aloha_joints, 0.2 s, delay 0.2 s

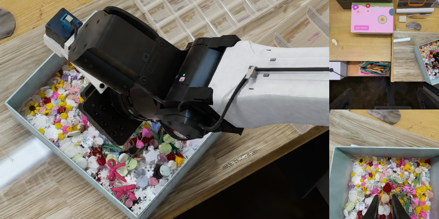R joints 36 100 55 -11 2 14, 341 7 52, 47 29 -84, 39 -92 -10, 21. L joints 14 77 98 -84 6 11, 273 278 313, 46 2 -89, 2 -100 -1, 95. Camera 58 74 844, 27 -15 -95, -50 -87 0
[0.243, 1.344, 1.709, -1.470, 0.101, 0.196, 1.00, 0.620, 1.743, 0.954, -0.200, 0.037, 0.236, 0.22]

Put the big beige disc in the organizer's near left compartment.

[0.243, 1.344, 1.709, -1.470, 0.101, 0.196, 1.00, 0.623, 1.781, 0.970, -0.215, 0.038, 0.241, 0.22]
